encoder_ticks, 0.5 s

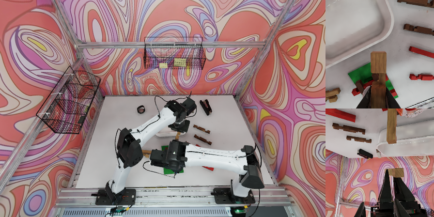R joints 77 103 94 -88 53 -83, 200 -32 231, 76 -26 -60, 29 96 -4, 34. L joints -49 120 120 -76 -2 -28, 303 -37 182, 18 -16 -97, -37 -93 8, 16. Camera -121 64 885, 64 0 -77, -1 -100 0
2929,3224,3112,1046,2652,1105,34,1492,3413,3419,1181,2028,1730,16

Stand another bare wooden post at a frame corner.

2936,3188,3028,1101,2678,1062,34,1446,3443,3474,1160,1991,1612,0
